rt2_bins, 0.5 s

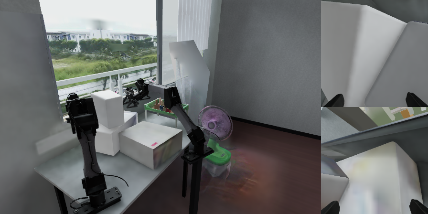R 574 -114 207, 35 77 -53, 47 -63 -62, 84. L 397 184 209, 48 -55 -69, 57 -40 72, 76. Camera -658 444 705, 76 -54 -36, -58 -81 0

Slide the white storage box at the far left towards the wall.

0 130 130 111 126 140 129 21 127 125 107 129 131 126 47
